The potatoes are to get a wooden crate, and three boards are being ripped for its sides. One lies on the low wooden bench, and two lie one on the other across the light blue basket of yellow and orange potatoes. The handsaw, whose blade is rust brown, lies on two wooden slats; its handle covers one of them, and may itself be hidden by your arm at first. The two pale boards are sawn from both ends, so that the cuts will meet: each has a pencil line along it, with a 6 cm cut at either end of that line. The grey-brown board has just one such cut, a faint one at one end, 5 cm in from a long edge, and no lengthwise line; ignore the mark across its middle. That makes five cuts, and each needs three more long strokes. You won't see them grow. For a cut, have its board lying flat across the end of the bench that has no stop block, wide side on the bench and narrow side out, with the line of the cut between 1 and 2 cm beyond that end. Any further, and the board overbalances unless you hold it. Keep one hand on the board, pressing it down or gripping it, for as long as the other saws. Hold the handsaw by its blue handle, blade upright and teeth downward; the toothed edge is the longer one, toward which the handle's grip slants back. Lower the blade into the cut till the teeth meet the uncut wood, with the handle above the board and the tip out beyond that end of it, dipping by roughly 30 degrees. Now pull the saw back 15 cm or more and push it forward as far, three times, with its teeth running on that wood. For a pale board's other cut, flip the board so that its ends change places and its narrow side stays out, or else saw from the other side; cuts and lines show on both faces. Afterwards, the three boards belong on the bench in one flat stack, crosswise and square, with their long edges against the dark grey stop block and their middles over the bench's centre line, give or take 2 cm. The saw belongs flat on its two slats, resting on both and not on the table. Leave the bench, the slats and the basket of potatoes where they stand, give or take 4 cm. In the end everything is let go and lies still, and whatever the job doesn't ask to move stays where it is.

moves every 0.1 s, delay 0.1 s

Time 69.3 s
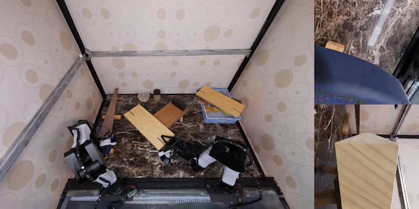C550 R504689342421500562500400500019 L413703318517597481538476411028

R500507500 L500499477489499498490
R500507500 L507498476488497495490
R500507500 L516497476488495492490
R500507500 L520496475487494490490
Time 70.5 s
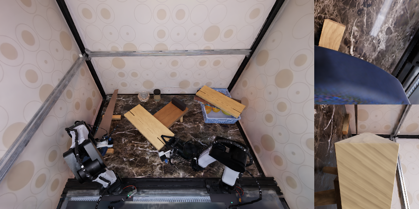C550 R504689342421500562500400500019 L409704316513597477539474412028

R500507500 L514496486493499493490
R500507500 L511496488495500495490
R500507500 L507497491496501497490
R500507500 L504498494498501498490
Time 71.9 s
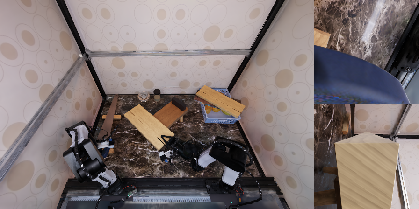C550 R504689342421500562500400500019 L413703313519594473539467414028

R500507500
R500507500
R500507500
R500507500
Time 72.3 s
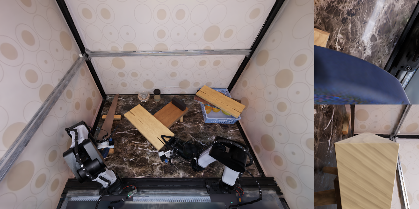C550 R504689342421500562500400500019 L412703313519594472538467414028

R500507500 L494507502502501506490
R500507500 L487515504505501512490
R500507500 L484520503507502516490
R500507500 L482522504508502517490
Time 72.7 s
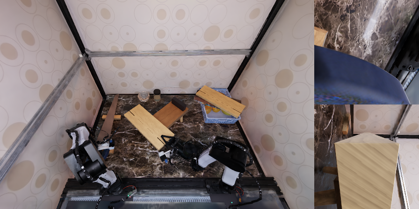C550 R504689342421500562500400500019 L412706311513596474539471413028

R500507500 L483521505509502518490
R500507500 L483521506509501517490
R500507500 L485519506509501516490
R500507500 L486518508508501514490
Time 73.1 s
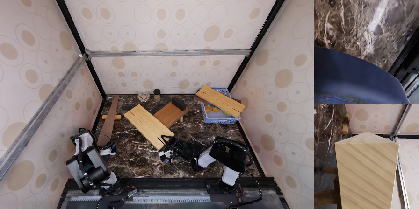C550 R504689342421500562500400500019 L410712307501597477540478411028

R500507500 L487512510507500511490
R500507500 L488510512506500510490
R500507500 L489510511505499510490
R500507500 L490511511504499510490
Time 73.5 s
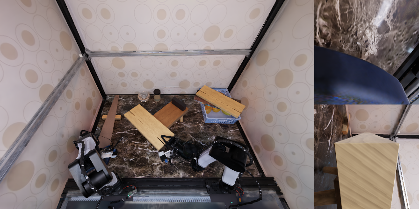C550 R504689342421500562500400500019 L409716306494598479540483410028

R500507500 L491511510504498509490
R500507500 L492509509503498507490
R500507500 L494509506502498506490
R500507500 L497508504501499505490
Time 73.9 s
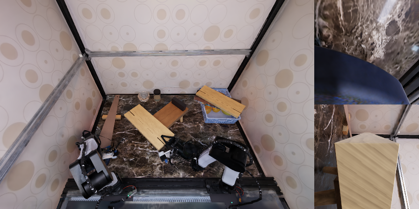C550 R504689342421500562500400500019 L409718307489598481540487409028

R500507500 L498508502500499504490
R500507500 L498506502500499503490
R500507500 L498505502499499503490
R500507500 L498504502
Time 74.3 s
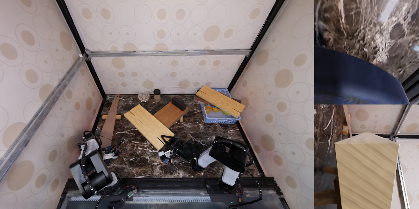C550 R504689342421500562500400500019 L409719308488598482540488409028

R500507500 L498504502
R500507500 L498503501
R500507500 L498503501
R500507500 L498503501
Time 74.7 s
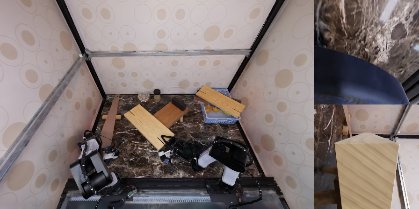C550 R504689342421500562500400500019 L409719308487598482540489409028

R500507500 L499503500
R500507500 L499502500
R500507500 L500502498
R500507500 L500501498
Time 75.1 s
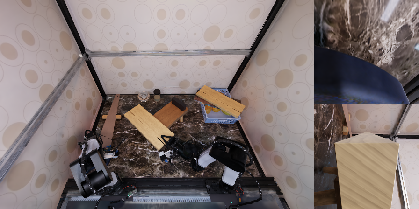C550 R504689342421500562500400500019 L408720309486598482540489409028

R500507500 L500500497
R500507500 L500500497
R500507500 L500500497
R500507500 L500500497
R500507500 L500500497
R500507500 L500500497
R500507500 L501500498
R500507500 L501500498499499500516
R500507500 L500500498499499500516
R500507500 L500500498499500500515
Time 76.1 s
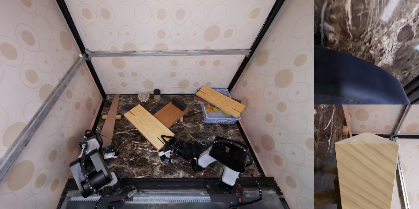C550 R504689342421500562500400500019 L408720308486597480542488410043

R500507500 L501500502
R500507500 L501500504503502499500
R500507500 L501500504503501499500
R500507500 L501500504
R500507500 L500500504
R500507500 L500500504
R500507500 L500500504
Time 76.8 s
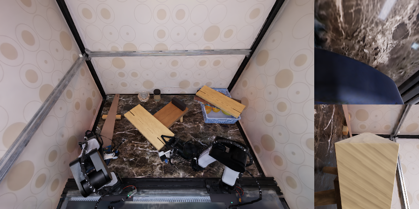C550 R504689342421500562500400500019 L409720307486597480542487410043

R500507500 L500500503
R500507500
R500507500 L503491499499500499500
R500507500 L507483495497499497500
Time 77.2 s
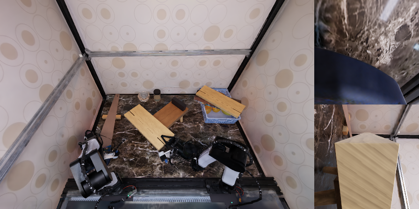C550 R504689342421500562500400500019 L409720308486597481541489410043

R500507500 L510473495495498497500
R500507500 L510466496495497497500
R500507500 L510462506500499497500
R500507500 L508461515504500498500
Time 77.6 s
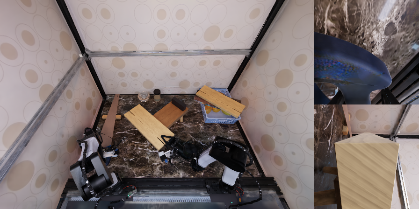C550 R504689342421500562500400500019 L410712309488597481541487409043

R500507500 L519466532513505494515
R500507500 L531473545519510490515
R500507500 L539479558529515489508
R500507500 L539481568536517490500
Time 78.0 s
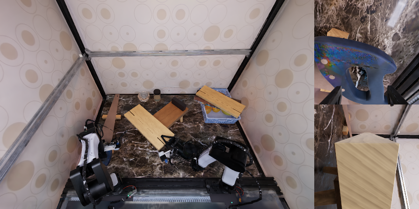C550 R504689342421500562500400500019 L417703321492600499530501404058

R500507500 L532480576543516492500
R500507500 L526481579546515494500
R500507500 L520479576548514496500
R500507500 L516473577550513498500
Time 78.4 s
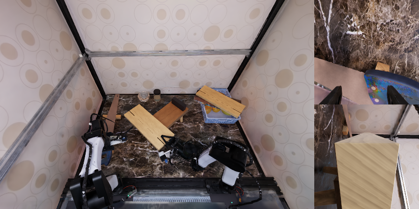C550 R504689342421500562500400500019 L426700339501592538516537409058

R500507500 L513465573552513499500
R500507500 L512459569553513500500
R500507500 L513455559552514501500
R500507500 L516451551551515501500
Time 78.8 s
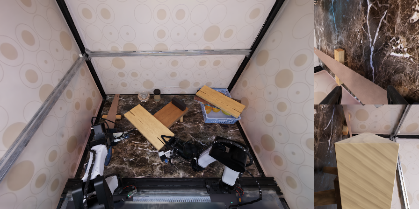C550 R504689342421500562500400500019 L430698355509569572508572431058

R500507500 L521448539549518501500
R500507500 L526446530548520501500
R500507500 L535451517545523501500
R500507500 L543456506542526500500
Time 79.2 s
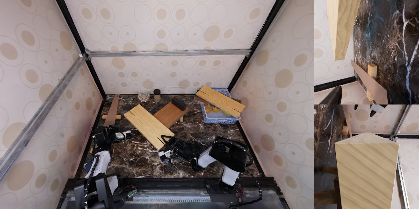C550 R504689342421500562500400500019 L437691362524537590499592462058

R500507500 L551464493536528499500
R500507500 L554469485531530498500
R500507500 L552476479524529497500
R500507500 L549483476519528497500
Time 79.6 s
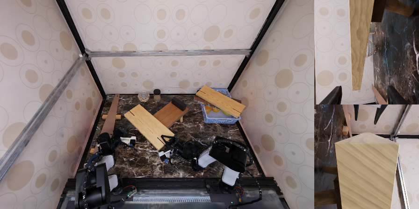C550 R504689342421500562500400500019 L452690358549516586495599485058

R500507500 L541487477514523497500
R500507500 L534490479511520497500
R500507500 L524491486507514497500
R500507500 L517494490504510497500
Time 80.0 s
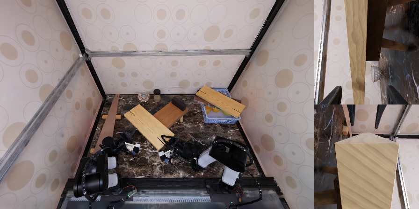C550 R504689342421500562500400500019 L464691351567509574495600493058

R500507500 L510493495503505498500
R500507500 L505494497502503498500
R500507500 L503494500
R500507500 L502494500
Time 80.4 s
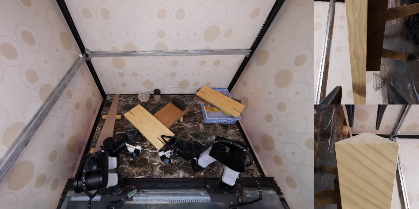C550 R504689342421500562500400500019 L466690350570507571495600494058

R500507500 L501495501
R500507500 L501495501
R500507500 L501496501
R500507500 L501497501
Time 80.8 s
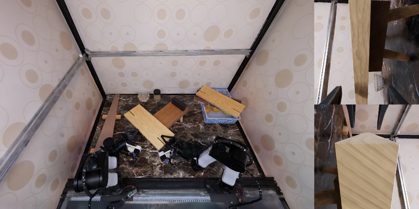C550 R504689342421500562500400500019 L466689350571506570496600495058

R500507500
R500507500
R500507500
R500507500
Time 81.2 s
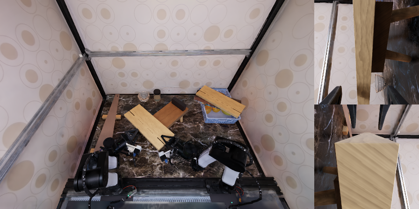C550 R504689342421500562500400500019 L466689350571505570497600496058

R500507500
R500507500 L502496508503497500500
R500507500 L504493514505495499500
R500507500 L509492520505495498500
R500507500 L510490524505495498500
R500507500 L505488520506495499500
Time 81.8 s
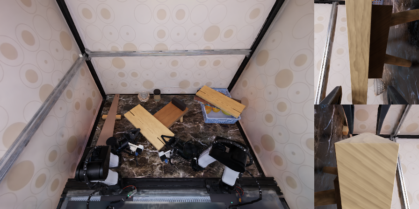C550 R504689342421500562500400500019 L471690353572504569498600496058

R500507500 L505491517505496499500
R500507500 L506494515503497499500
R500507500 L508497514
R500507500 L507496512502498499500
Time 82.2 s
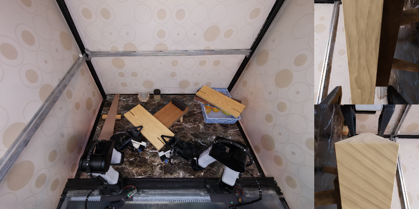C550 R504689342421500562500400500019 L475689357572503569499600498058

R500507500 L505497510502498499500
R500507500 L503497508
R500507500 L500496507
R500507500 L498495506
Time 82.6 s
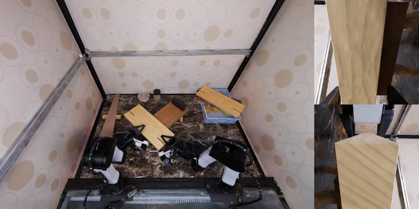C550 R504689342421500562500400500019 L477690358572502569499600497058

R500507500 L498496505
R500507500 L498496505
R500507500 L498497504501499500460
R500507500 L499498502500499500460
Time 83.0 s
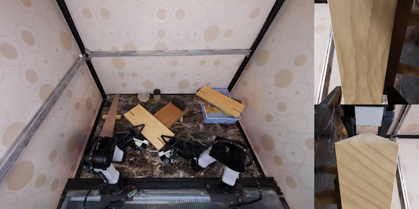C550 R504689342421500562500400500019 L476689359571501570500600499040

R500507500 L499500501500500500460
R500507500 L499499500501500500481
R500507500 L499499500500500500481
R500507500 L500499500500500500481
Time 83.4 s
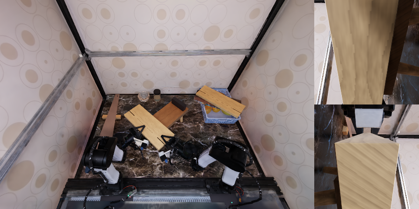C550 R504689342421501562499400501023 L476689359571501570499600499019

R500504500499500498540
R500501500500500499540
R500494500502500501540
R498480501505500505520
R497478502505500506515
